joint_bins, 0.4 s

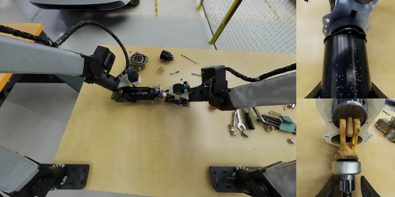R joints 16 110 37 23 -51 -58, 304 -84 22, 17 86 -48, 97 -6 23, 44. L joints -20 116 64 -27 48 67, 307 69 26, -13 -74 -66, -99 7 11, 63. Camera 100 2 450, 41 1 -91, 1 -100 -1

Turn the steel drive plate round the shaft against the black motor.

128 127 128 126 129 127 92 128 128 128 128 128 128 142
